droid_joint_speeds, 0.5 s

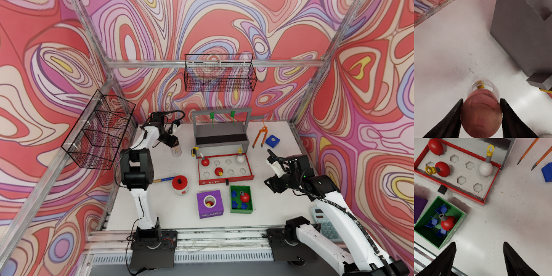R joints 13 47 47 -56 -8 -14, 206 -231 175, 49 27 -83, 49 -87 1, 64. L joints 0 118 98 -46 17 33, 486 257 115, 38 -29 -88, -59 -80 1, 51. Camera -140 69 891, 64 -1 -77, -2 -100 -1

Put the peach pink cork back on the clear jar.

[0.00, 0.00, 0.00, 0.00, 0.00, 0.00, 0.33, -0.02, 0.00, -0.03, 0.04, 0.00, -0.02, 0.25]
